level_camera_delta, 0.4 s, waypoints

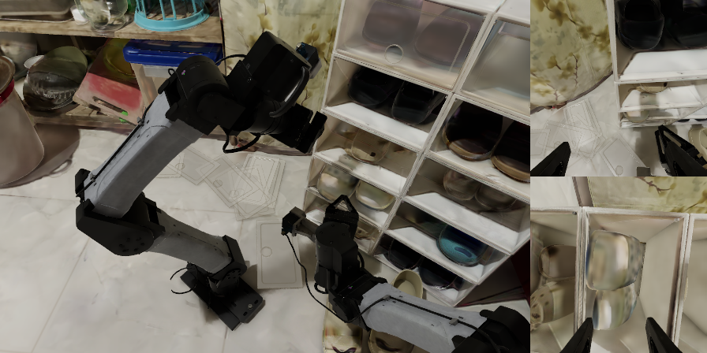R 172 607 452, 28 14 95, 3 -99 14, 50. L 62 387 486, 49 59 64, 77 4 -63, 88. Camera 786, 0 74 67, 100 0 0

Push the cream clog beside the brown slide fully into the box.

R471515531498499499499 L480521500489497499505
